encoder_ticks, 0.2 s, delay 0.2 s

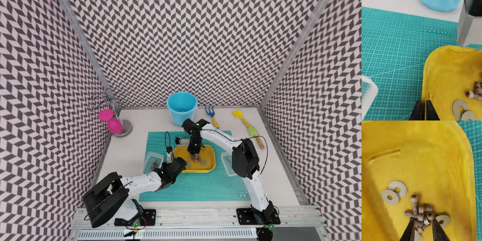R joints 40 129 113 -71 -9 -36, 322 8 63, -8 15 -99, 97 -22 -11, 23. L joints -51 81 31 2 -36 -44, 279 116 63, 78 -5 -62, 5 -99 15, 7. Camera -87 66 882, 63 1 -78, -1 -100 -2
2508,3514,3329,1238,1946,1642,23,1469,2971,2397,2074,1638,1549,7

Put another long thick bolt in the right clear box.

2527,3525,3297,1278,1939,1653,22,1469,2971,2397,2074,1638,1549,2
